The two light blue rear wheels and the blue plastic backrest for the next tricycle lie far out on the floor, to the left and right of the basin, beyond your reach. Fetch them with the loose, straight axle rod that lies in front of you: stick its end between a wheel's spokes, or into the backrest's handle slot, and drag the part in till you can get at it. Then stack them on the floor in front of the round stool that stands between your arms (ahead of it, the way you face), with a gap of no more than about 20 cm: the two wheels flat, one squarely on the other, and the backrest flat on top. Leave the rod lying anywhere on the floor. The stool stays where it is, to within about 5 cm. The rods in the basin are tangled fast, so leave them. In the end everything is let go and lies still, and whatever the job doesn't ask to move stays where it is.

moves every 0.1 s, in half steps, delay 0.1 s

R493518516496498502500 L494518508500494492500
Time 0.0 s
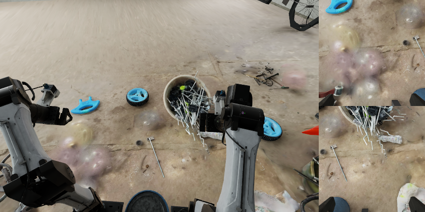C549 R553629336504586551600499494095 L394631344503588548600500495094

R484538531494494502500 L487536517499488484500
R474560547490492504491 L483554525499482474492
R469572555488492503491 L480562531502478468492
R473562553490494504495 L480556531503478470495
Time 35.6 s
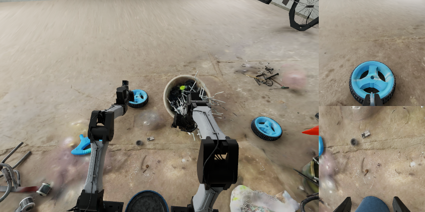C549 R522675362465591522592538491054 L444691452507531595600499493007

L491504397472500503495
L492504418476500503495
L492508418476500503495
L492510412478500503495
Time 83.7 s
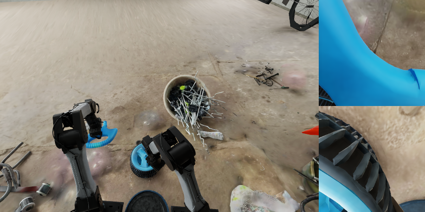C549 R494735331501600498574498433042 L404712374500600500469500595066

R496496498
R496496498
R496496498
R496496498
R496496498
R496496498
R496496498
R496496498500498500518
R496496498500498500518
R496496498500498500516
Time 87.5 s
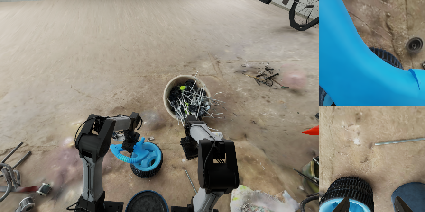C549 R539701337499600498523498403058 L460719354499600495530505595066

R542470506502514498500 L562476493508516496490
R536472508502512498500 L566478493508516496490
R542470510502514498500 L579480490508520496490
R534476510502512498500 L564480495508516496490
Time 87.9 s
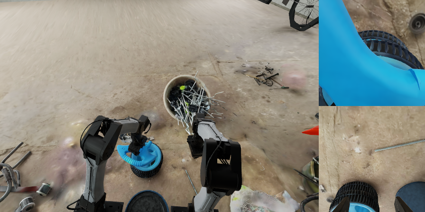C549 R546698338499600498514499401058 L470719350499600495541505591066

R520484505502506498500 L558490503508512496490
R508490500 L550504506508510496490
R506490500 L536522510506506498490
R506492502 L526534509506504498490
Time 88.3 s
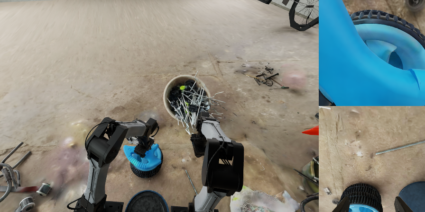C549 R549696339499600499510499400058 L479720347499600497549503587066

R504492502 L515532513506500498490
R504492504 L509522516506498498490
R504492504 L505512512506498498490
R504492504 L502504508
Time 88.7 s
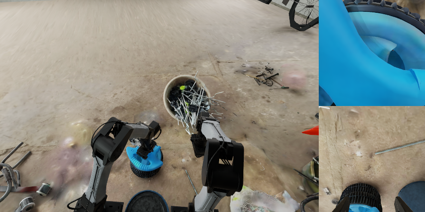C549 R549696339499600499510499400058 L481725347500600498550502586066

R504494504 L500498508504498500516
R502496502 L500498506504498500516
R502496502 L502496506502498500514
L500498506
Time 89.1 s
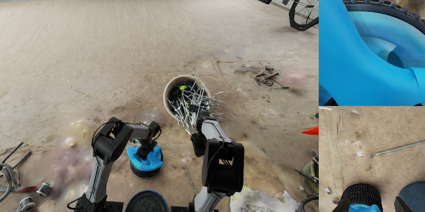C549 R549695339499600499510499400058 L481726348500600498550502586080

L500496506
L500496504
L502468504
L502440504
L492414506502496500500
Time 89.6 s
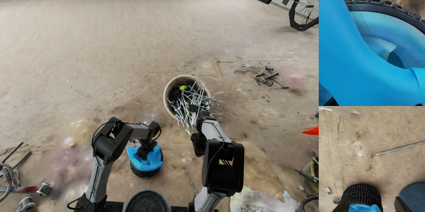C549 R549695339500600500510500400058 L481725347499600497550503587081

L484392509504494498500
L476386507504492498500
L452402506502486500500
L430418503500480502500
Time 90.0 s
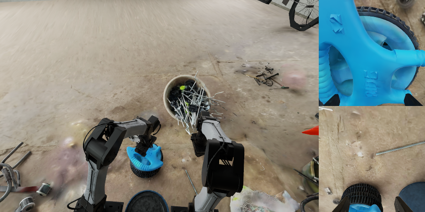C549 R549695339500600500510500400058 L480712349501600500548500588081

L418430500498476502500
L440450497498482502500
L442454493498484502500
L444458489498486502500
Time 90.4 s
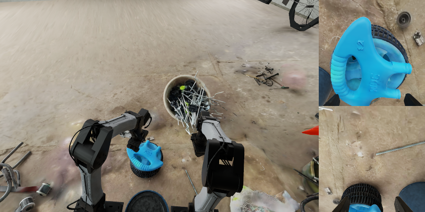C549 R549695339500600500510500400058 L470703350501600500538500593081

L440456493498484502500
L442458493500484500500
L456464492500488500500
L464470492500492500500
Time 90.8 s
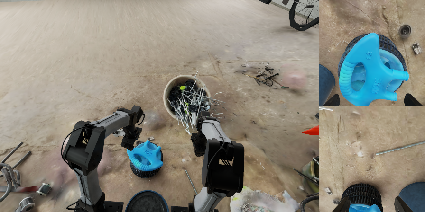C549 R549695339500600500510500400058 L462698351500600499529500596081

L470474493500494500500
L472476493500494500500
L476474493
L478474495500496500500
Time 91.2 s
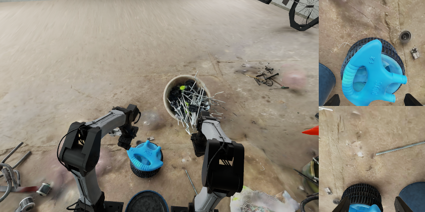C549 R549695339500600500510500400058 L458696351500600499525501597081

L478474495502496500500
L478474497502496500500
L484474499
L488476499
